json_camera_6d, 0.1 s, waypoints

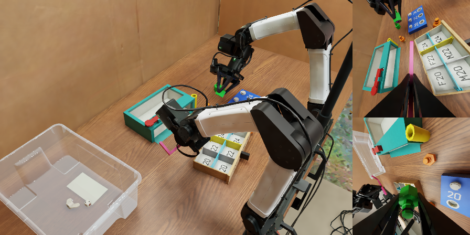R 177 -103 1102, -45 89 9, 59 22 78, 32. L 67 46 926, 24 -2 97, 65 75 -15, 8. Camera 779, 0 -75 -66
{"right": {"position": [0.177, -0.103, 1.102], "rotation": [-0.668, -0.405, 0.624, 0.591, 0.220, 0.776], "gripper": 0.032}, "left": {"position": [0.067, 0.046, 0.926], "rotation": [0.723, -0.665, -0.188, 0.649, 0.746, -0.147], "gripper": 0.008}}

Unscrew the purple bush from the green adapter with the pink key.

{"right": {"position": [0.173, -0.086, 1.058], "rotation": [-0.626, -0.328, 0.708, 0.545, 0.465, 0.697], "gripper": 0.000}, "left": {"position": [0.075, 0.033, 0.917], "rotation": [0.737, -0.641, -0.213, 0.629, 0.766, -0.131], "gripper": 0.000}}
